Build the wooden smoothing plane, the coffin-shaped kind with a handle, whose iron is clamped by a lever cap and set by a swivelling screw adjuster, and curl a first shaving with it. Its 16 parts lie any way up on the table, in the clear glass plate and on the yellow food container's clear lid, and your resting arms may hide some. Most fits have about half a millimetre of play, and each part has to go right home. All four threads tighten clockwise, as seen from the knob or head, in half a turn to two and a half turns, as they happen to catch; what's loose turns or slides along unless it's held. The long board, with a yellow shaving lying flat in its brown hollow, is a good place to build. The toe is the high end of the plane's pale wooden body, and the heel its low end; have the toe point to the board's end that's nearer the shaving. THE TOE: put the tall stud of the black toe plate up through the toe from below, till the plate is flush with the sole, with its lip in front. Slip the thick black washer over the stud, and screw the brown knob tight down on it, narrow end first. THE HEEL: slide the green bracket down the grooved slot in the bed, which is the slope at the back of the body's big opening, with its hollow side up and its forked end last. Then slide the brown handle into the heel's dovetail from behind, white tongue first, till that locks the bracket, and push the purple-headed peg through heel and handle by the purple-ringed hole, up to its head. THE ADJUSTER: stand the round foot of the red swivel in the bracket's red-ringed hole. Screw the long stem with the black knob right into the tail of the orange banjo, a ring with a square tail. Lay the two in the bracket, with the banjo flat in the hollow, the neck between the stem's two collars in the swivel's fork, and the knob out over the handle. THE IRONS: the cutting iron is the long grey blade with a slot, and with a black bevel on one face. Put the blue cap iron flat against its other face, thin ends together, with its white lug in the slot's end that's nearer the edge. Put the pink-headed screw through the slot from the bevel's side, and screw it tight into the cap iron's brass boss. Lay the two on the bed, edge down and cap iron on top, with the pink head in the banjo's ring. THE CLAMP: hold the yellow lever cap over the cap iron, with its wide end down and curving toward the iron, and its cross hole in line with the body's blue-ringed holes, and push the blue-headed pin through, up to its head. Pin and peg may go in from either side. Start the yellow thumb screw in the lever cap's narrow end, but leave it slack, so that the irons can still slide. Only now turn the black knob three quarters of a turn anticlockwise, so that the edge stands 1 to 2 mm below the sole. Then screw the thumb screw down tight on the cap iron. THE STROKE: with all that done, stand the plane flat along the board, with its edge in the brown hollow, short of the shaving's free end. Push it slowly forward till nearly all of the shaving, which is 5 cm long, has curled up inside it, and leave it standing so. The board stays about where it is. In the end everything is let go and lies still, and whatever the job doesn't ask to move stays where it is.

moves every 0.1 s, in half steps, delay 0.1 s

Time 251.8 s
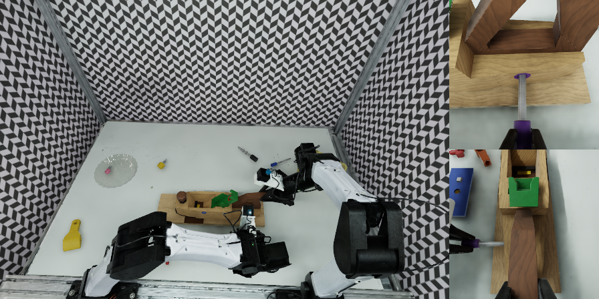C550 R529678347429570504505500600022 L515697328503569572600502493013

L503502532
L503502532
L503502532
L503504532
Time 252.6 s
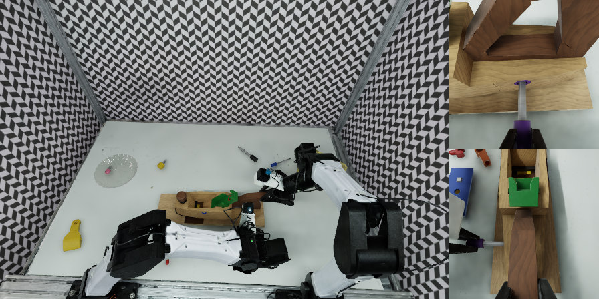C550 R529678347429570504506500600022 L515697329503570572600503493013

L504502548506496498490
L504502550506496498490
L504502554506496498490
L500500500500500500490
hold
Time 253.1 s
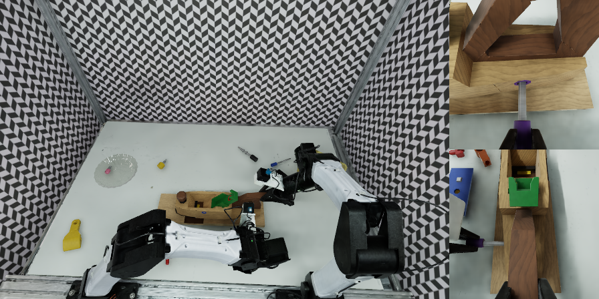C550 R529678347429570504506500600022 L515697329503570572600504492013

hold
L500500508
L500498506506496500490
L500496504512492497490
L500496506512492497490
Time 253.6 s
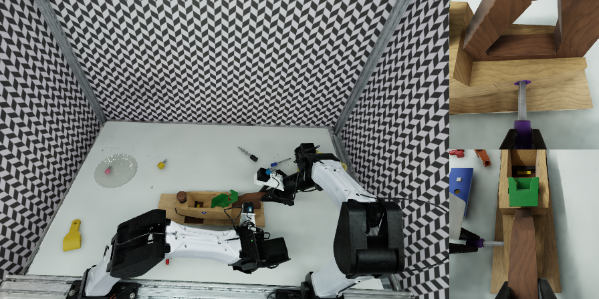C550 R529678347429570504506501600022 L515697329503570571600502493013

L498496510512494501490
L499496516512496503490
L499496522512496503490
L499496526512496503490
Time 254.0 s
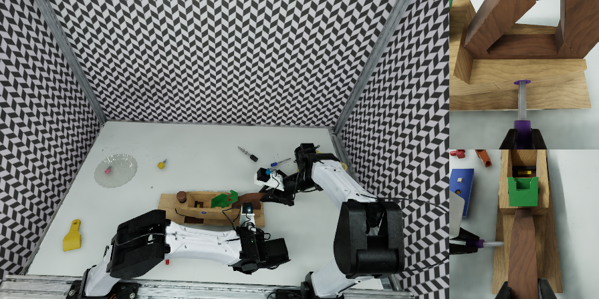C550 R529678347429570503506501600022 L515697329504570571600501494013

L499496528512496503490
L501496530512498503490
L501496532512498503490
L502496536512496503490
L500496536512496503490
L499496534512496503490
L500496536512496503490
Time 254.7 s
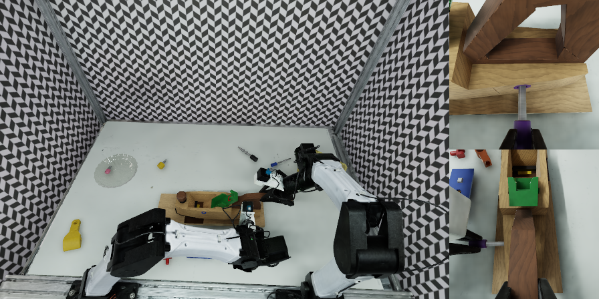C550 R529678347429570503506501600022 L515697330503570571600501494013

L500496538512496503490
L500496540512496503490
L500496540512496501490
L500496544512494501490
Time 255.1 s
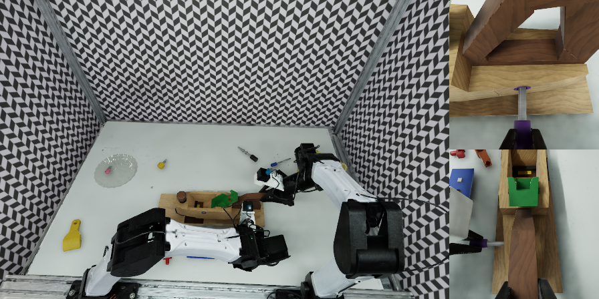C550 R529678347429570503506501600022 L515697330503570571600502493013

L500496546512494501490
L500496548512494499490
L500496550512494499490
L500496552512494499490
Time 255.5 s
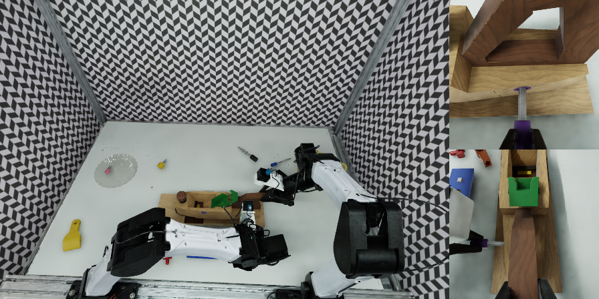C550 R529678347429570503506501600022 L515697330503571571600503493013

L500496556512494499490
L500496556512494499490
L501496558512494499490
L503496560514492499490
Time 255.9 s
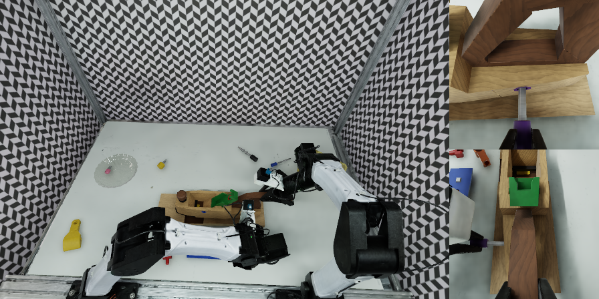C550 R529678348429570504506500600022 L515697331503571571600503492013

L503496560514492497490
R500500496 L503496558514492497490
R500500496 L503496558514492497490
R500500496 L503496558514492497490
R500500496 L503496558514492497490
R500500494 L503496558514492497490
R500500496 L503496558514492497490
R500500496 L503496558514492497490
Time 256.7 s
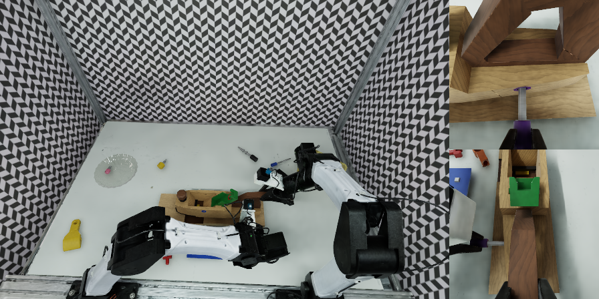C550 R529678348429570504506500600022 L515697331503571570600504492013

R500500496 L503496558514492497490
R500500496 L503496558514492497490
R500500496 L503492558514490497490
R500500496 L501490560516490495490
R500500496 L501488560518490495490
R500500496 L499486562518488495490
R500500496 L499482562520488495490
R500500496 L499480562520488495490
R500500496 L499480562520488495490
R500500496 L499480562520488495490
R500500496 L499482562520488495490
R500500496 L499480562522488495490
R500500496 L499480562520488495490
R500500496 L499480562520488495490
R500500496 L499480562522488495490
R500500496 L499480562522488495490
R500500496 L499480562520488495490
R500500496 L499480562522488495490
L499482560522488495490
R500500496 L501482558524486495490
L501482558526486497490
L500482556528484497490
L500482556530484497490
L500482552530484497490
L498480542528486499490
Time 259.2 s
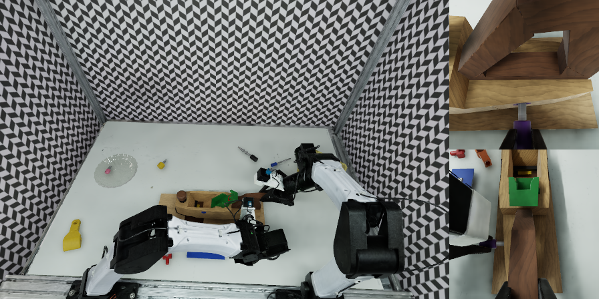C550 R529678347428570503506501600022 L515697334502570572600503495013

R500500504 L498480540526488499490
R500500504 L498480538526488499490
R500500504 L498480538526488499490
R500500504 L498480538526488499490
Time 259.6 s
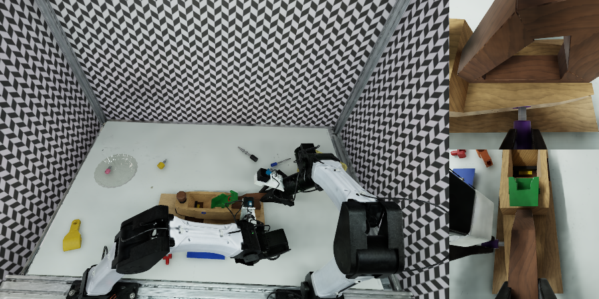C550 R529678347428570503505501600022 L515698334501569573600504496013

L496480536524490497490
L496480536522490497490
L498480534522490497490
L498480536522490497490
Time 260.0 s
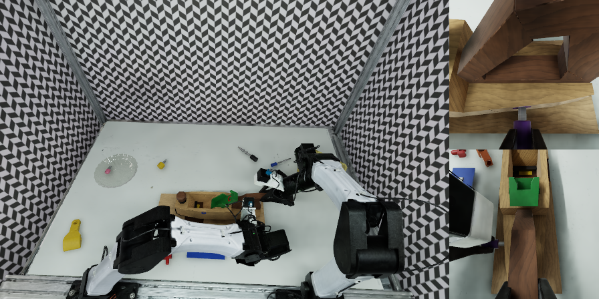C550 R529678347428570503505500600022 L516698334500568573600504496013

L498480534522492497490
L496480534522492497490
L496480534522492497490
L496480538520494497490
L496480542520494497490
L494480546518496497490
L494478548518496497490
